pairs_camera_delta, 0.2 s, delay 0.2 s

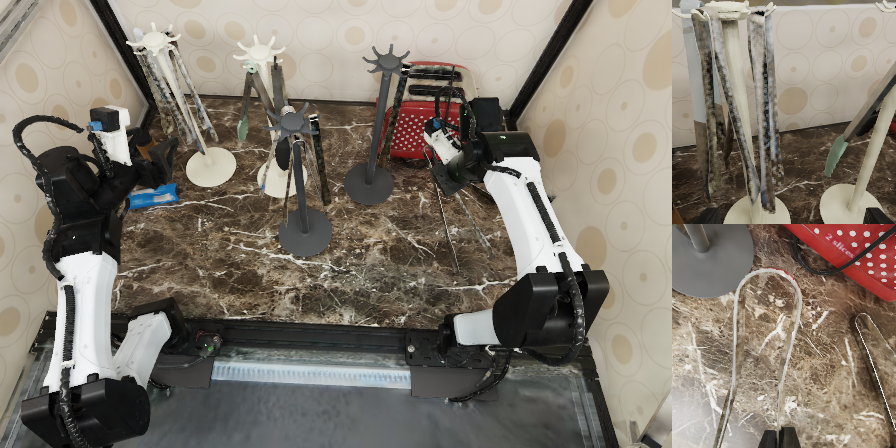R 241 -103 806, -4 3 100, 87 -50 5, 3. L -342 -159 695, 28 -76 58, 96 26 -13, 73. Camera 862, 2 -48 -88

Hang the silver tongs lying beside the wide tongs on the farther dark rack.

R: position x=-46 y=-28 z=-62 rotation rx=+20.9 ry=-0.4 rz=+11.5 grip=-3 | L: position x=+0 y=+0 z=+0 rotation rx=+0.0 ry=+0.0 rz=+0.1 grip=-1
